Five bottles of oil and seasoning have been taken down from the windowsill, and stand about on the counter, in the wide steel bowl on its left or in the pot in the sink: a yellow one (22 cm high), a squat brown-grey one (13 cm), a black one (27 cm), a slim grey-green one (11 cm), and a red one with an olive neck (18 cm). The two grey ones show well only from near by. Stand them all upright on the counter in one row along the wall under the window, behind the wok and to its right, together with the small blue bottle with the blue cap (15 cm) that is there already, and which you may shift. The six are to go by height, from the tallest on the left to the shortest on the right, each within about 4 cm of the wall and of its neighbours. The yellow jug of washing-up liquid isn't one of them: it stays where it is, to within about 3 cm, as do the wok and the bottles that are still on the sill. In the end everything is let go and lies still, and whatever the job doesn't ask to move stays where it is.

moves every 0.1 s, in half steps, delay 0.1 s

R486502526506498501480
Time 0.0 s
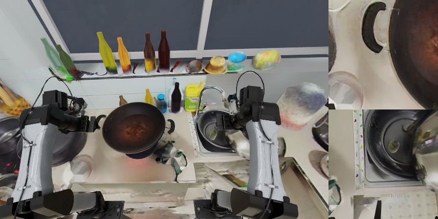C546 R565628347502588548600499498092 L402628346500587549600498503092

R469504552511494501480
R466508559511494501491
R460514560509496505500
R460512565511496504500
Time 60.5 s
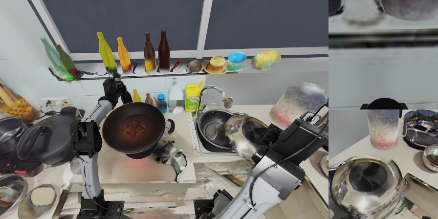C546 R599603315569544558564500423069 L420642442503531595600499497029

L495504497
L495504497
L495504497
L495504497
L495504497
L495504497
L495504497
L496504498
L498504499
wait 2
L498502499499500502528
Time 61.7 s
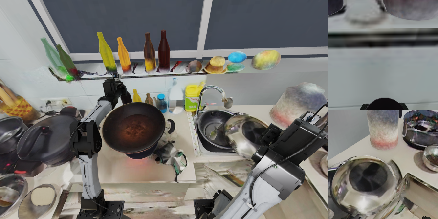C546 R599603315569544558564500423069 L419642442503531595600499497029

L498502499499500502528
L504494502501502498517
L516478504506504494500
L518478505506504494500
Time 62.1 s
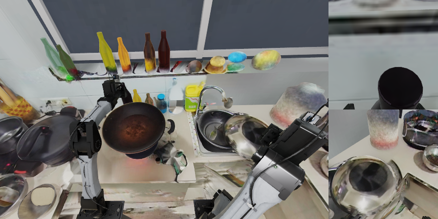C546 R599603315569544558564500423069 L417645441500534594600502499056

L518478505506504494500
L517456498510504494500
L517432493515504494500
L507420467512500495500
L498408442510496494500
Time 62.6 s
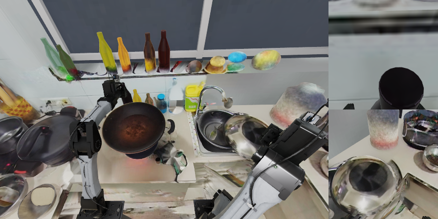C546 R599603315569544558564500423069 L417644441500534594600501499056

L482412420507490492500
L467432414502486492500
L457464420498482492500
L446492425493480492515
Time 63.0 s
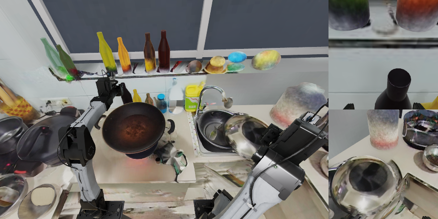C546 R599603315569544558564500423069 L415632430497531595600499503056

L441504424491478491515
L439502423493478492506
L457492442497482494500
L457490442498482495500
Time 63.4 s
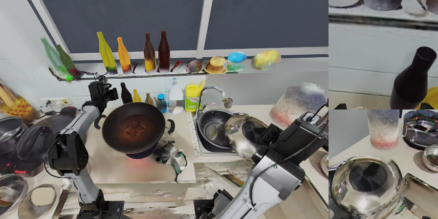C546 R599603315569544558564500423069 L406633419488537592599496514071

L453498436497482494500
L441506424495480493500
L454498443497484494500
L457498442498484495500
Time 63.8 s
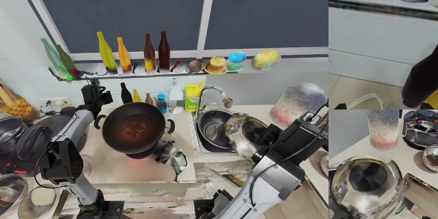C546 R599603315569544558564500423069 L399634411481539590597495522071

L457504437497482494500
L445510426494480494500
L456502444497484494500
L458502443498484495500
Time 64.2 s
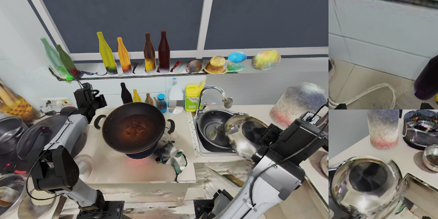C546 R599603315569544558564500423069 L390634401473543586594494532071

L457508437497482494500
L447514425494480494500
L458506443497484496500
L460504444497484496500
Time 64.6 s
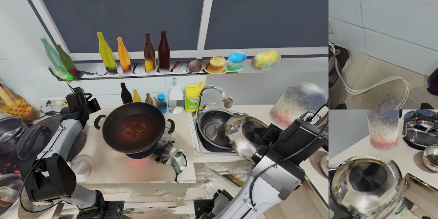C546 R599603315569544558564500423069 L382635392466545583591493541071

L458510438497484494500
L446516427495480493500
L462510445498484495500
L465510444498486495500
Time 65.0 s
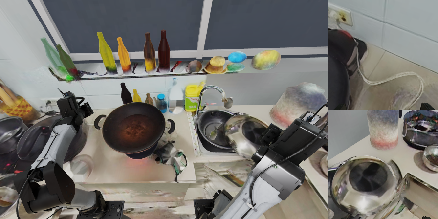C546 R599603315569544558564500423069 L374636382459548578586492550071

L461514438496484495500
L451518427494480494500
L467510448497486494500
L467512448497486494500
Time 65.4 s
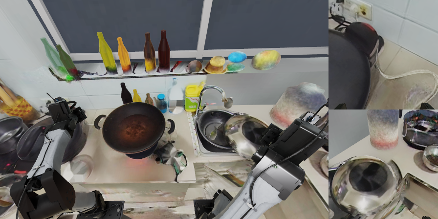C546 R599603315569544558564500423069 L366637373453550572581492558071

L462516440497486494500
L454520429497482494500
L472514448498488495500
L473516449497490494500
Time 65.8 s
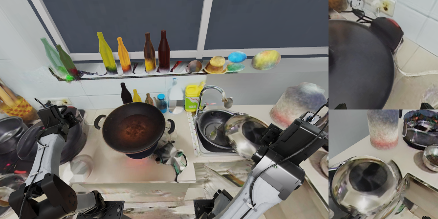C546 R599603315569544558564500423069 L358638363446553566574493567071

L468518442497488494500
L458522431495484493500
L474516452497492494500
L476516453497492496500
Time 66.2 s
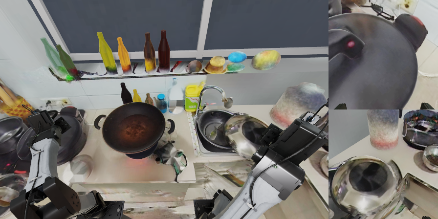C546 R599603315569544558564500423069 L350639353441555559566492575071

L473520446496492495500
L464522432494486494500
L477518451496492495500
L477518451497492496500
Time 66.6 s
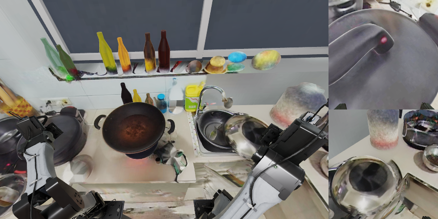C546 R599603315569544558564500423069 L343641344436557551559493581071

L473520444496492495500
L464522432496488495500
L478518453496494495500
L479520454496494495500
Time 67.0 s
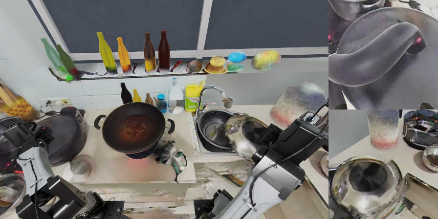C546 R599603315569544558564500423069 L336643334432559544550493586071

L476522448496492495500
L465524435496488495500
L479524454498492495500
L478528456497494494500
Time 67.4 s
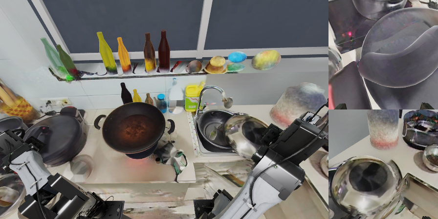C546 R599603315569544558564500423069 L330643324429560537542495590071

L472534451497492494500
L461536438497488494500
L472536460497494494500
L471540461497494494500
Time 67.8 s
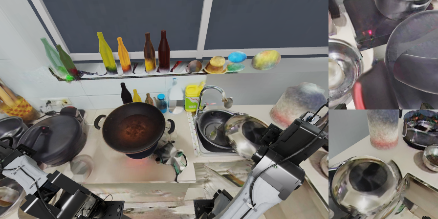C546 R599603315569544558564500423069 L324645313426561529534495594071

L468540455497492494500
L459546441495488493500
L472542460497492494500
L471542461497492494500
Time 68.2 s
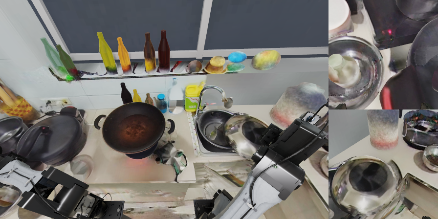C546 R599603315569544558564500423069 L318648304425562522525497597071

L468544455497492494500
L463548448497488494500
L470542459497492494500
L478538470498494495500
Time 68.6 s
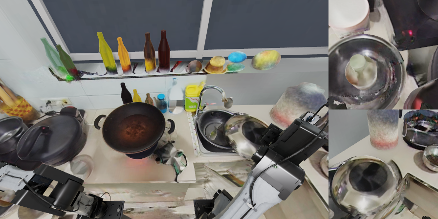C546 R599603315569544558564500423069 L312653295424563514517498599071

L479534472497496496500
L481532476497496496500
L486534481
L488530484498498495500
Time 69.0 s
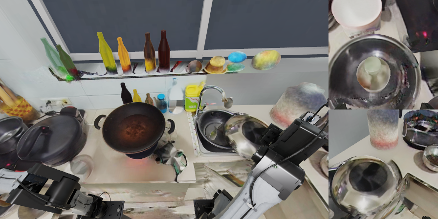C546 R599603315569544558564500423069 L309655290424564510513499599071

L489528487
L490526490499498497500
L488522489
L491524488499498497500
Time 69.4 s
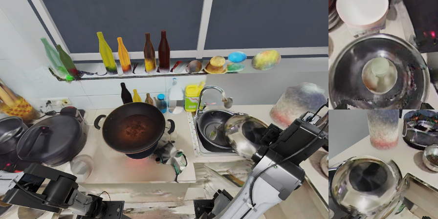C546 R599603315569544558564500423069 L307657288424564508510500599071

L494528490
L496524495
L498520499
L497518501
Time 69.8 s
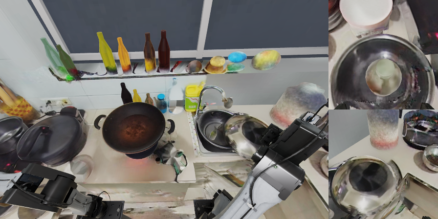C546 R599603315569544558564500423069 L306658286424564507509500600071

L499518502
L499518502
L500516500
L502514501
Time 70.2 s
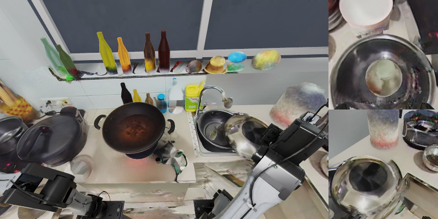C546 R599603315569544558564500423069 L305659286424564507509500600071

L502510501
L502504501
hold
hold
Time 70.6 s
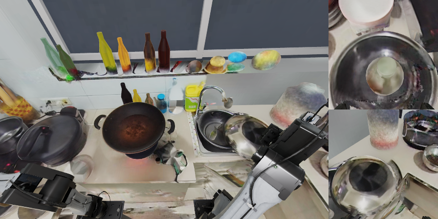C546 R599603315569544558564500423069 L306660286425565507509500600071

hold
L482512504499504502500
L464524508497510501500
L456536510496512500500
L455530512495512502500
L456510510497512505500
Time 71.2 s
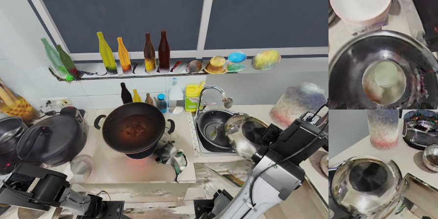C546 R599603315569544558564500423069 L301667287426566509513502599071

L458498509498510508500
L464484508498508508500
L464474508499506511500
L464472508499504511500
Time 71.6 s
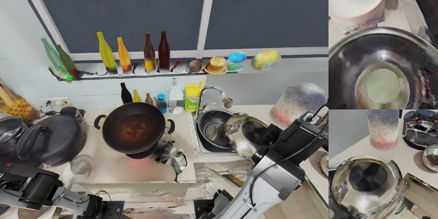C546 R599603315569544558564500423069 L297673288427567511518503598071

L465474506500504509500
L467478507500504509500
L467476507501504510500
L468476505501504510500
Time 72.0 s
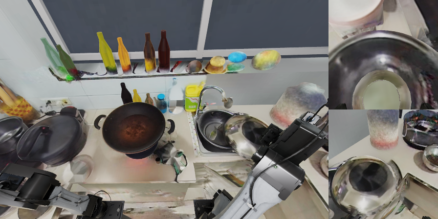C546 R599603315569544558564500423069 L295674288427567512519504598071

L470474504501504510500
L473470503500502509500
L476466503500502509500
L477464504501500510500
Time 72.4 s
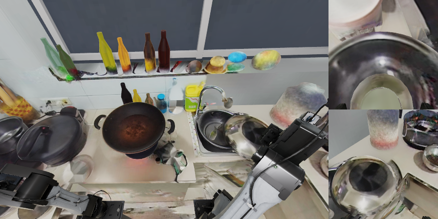C546 R599603315569544558564500423069 L293675288427567513521504598071

L480466503501500510500
L480468503501500507500
L485474503501500507500
L492484502
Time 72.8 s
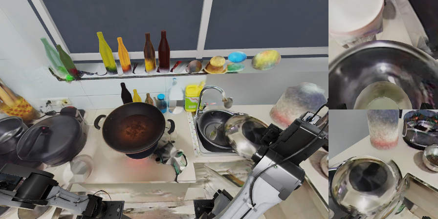C546 R599603315569544558564500423069 L292673289425565513521504598071

hold
hold
L499500502500500500460
L499500502500500500460
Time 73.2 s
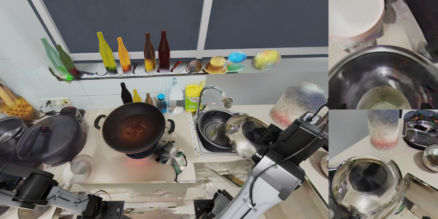C546 R599603315569544558564500423069 L291671289424564513521505598060

L499500502500500500467
L499500502500500500484
L500500500500500500487
L500500500500500500487
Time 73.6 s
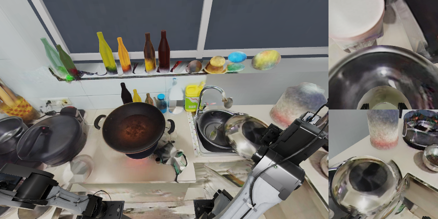C546 R599603315569544558564500423069 L291671289424564513521505598029

L500498500500500500487
L502480501501500503490
L502462501502500508490
L514428503501504507490
L527396505499510506490
L548356508498518508490
L527362508499516518490
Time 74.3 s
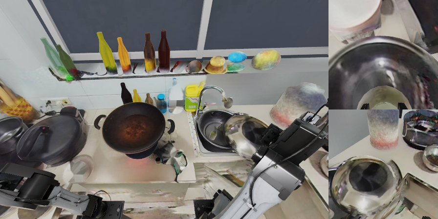C546 R599603315569544558564500423069 L295670289430570514523504597028

L535342510498520524490
L561350509496524516490
L592352512494528511490
L559372509497522519490
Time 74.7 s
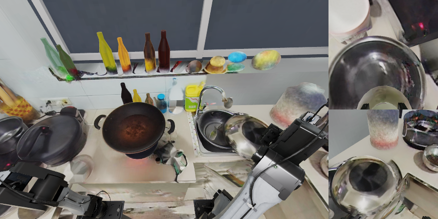C546 R599603315569544558564500423069 L304654290434572520532504595028

L566378513498524520490
L590392515496528511490
L602402517496528507490
L585392519499528515490
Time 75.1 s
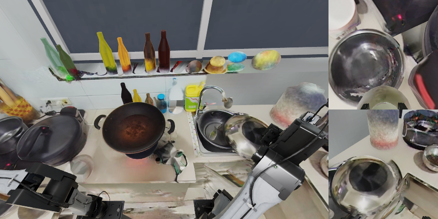C546 R599603315569544558564500423069 L318642292439575526543505590028

L577398522498526517490
L560426519499520513490
L560434524500520512490
L570436531501522510490
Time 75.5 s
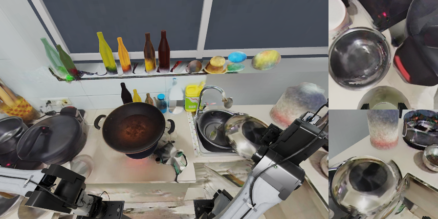C546 R599603315569544558564500423069 L329632293441575530551506586028

L583432541502526508490
L565434536502522513490
L563436539504522514490
L570444543504524509490
